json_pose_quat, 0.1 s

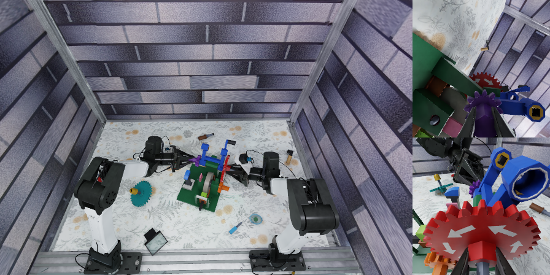R 330 -151 127, 34 91 -25, 94 -35 0, 30. L 390 25 125, 16 -95 -26, 47 -16 87, 20. Camera -115 -36 903, 63 -1 -78, -2 -100 0
{"right": {"position": [0.330, -0.151, 0.127], "rotation": [0.347, -0.650, -0.451, -0.504], "gripper": 0.030}, "left": {"position": [0.390, 0.025, 0.125], "rotation": [0.601, 0.757, 0.242, -0.086], "gripper": 0.020}}

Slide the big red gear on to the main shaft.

{"right": {"position": [0.330, -0.148, 0.128], "rotation": [0.349, -0.644, -0.455, -0.506], "gripper": 0.000}, "left": {"position": [0.390, 0.024, 0.125], "gripper": 0.000}}
